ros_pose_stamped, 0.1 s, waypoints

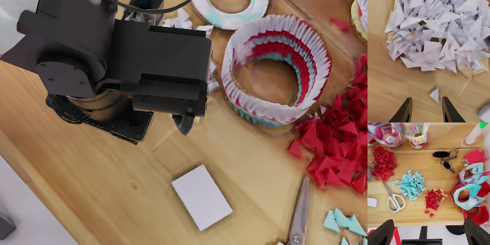R 271 -357 300, 44 0 -90, -3 -100 -1, 92. L 238 77 37, 17 10 -98, 43 -90 -2, 41. Camera 118 -131 620, 26 24 -94, 73 -69 3
right_pose: {position: {x: 0.2706, y: -0.3568, z: 0.3001}, orientation: {x: -0.974, y: 0.014, z: -0.227, w: 0.001}}
right_gripper: {position: 0.0922}
left_pose: {position: {x: 0.2379, y: 0.0772, z: 0.0369}, orientation: {x: -0.971, y: -0.216, z: -0.094, w: 0.030}}
left_gripper: {position: 0.0405}

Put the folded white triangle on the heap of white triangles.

left_pose: {position: {x: 0.2372, y: 0.0739, z: 0.0330}, orientation: {x: -0.971, y: -0.218, z: -0.093, w: 0.030}}
left_gripper: {position: 0.0397}
